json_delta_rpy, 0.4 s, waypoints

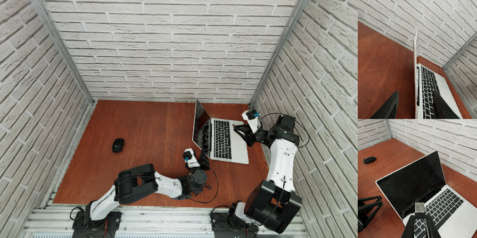R 328 -319 266, 64 64 -43, 70 -71 -1, 13. L 285 -153 122, 99 -13 -4, -9 -83 55, 46. Camera -122 -45 882, 63 -1 -78, 1 -100 2

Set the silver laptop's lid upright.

{"right": {"position": {"x": -0.2, "y": 0.1, "z": -0.1}, "rotation": {"roll": 0.0, "pitch": 0.1, "yaw": 0.0}, "grip": 0.07}, "left": {"position": {"x": 36.0, "y": -5.5, "z": -3.8}, "rotation": {"roll": 1.2, "pitch": 0.4, "yaw": -1.2}, "grip": 0.45}}
